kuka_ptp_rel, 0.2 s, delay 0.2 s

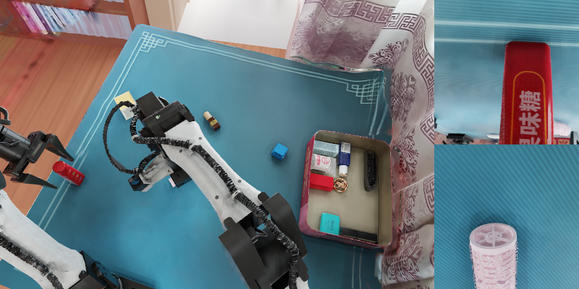R joints 54 146 132 -74 0 -87, 296 172 33, 2 3 -100, 64 77 4, 55. L joints 56 122 90 -92 18 -30, 195 424 77, -4 -61 -79, 100 1 -5, 67. Camera 94 18 699, 40 13 -91, 30 -95 0

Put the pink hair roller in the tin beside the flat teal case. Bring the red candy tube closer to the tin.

R: PTP_REL {A1 0.02, A2 0.19, A3 -0.08, A4 -0.14, A5 -0.01, A6 0.02}
L: PTP_REL {A1 -0.05, A2 0.01, A3 -0.20, A4 0.04, A5 -0.10, A6 -0.10}
L: GRIP(68.1)
